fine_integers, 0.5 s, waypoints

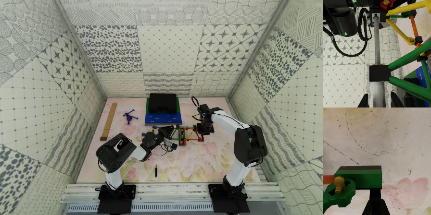R 326 -222 80, 2 -1 -100, -5 -100 0, 10. L 324 -10 163, 65 -76 -1, 0 2 -100, 27. Camera -99 53 877, 64 0 -77, -1 -100 -1
32552,-22243,7994,31351,-829,300,968,32418,-1021,16272,-6585,18260,-17986,2722

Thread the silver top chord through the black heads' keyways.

32540,-22258,7994,31344,-829,293,0,32806,-679,16562,-6818,18032,-17912,2764
